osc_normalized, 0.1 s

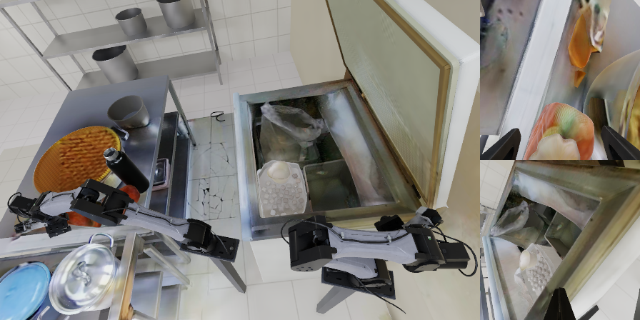R 153 -307 478, 80 10 -60, -40 -66 -64, 0. L -46 858 423, 9 57 -82, 73 52 45, 83. Camera -220 -49 1243, 55 25 -80, 24 -96 -14

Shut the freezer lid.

[0.000, 0.000, 0.000, 0.000, 0.000, 0.000, 1.00, 0.002, -0.011, 0.128, 0.030, 0.006, 0.007, -0.79]
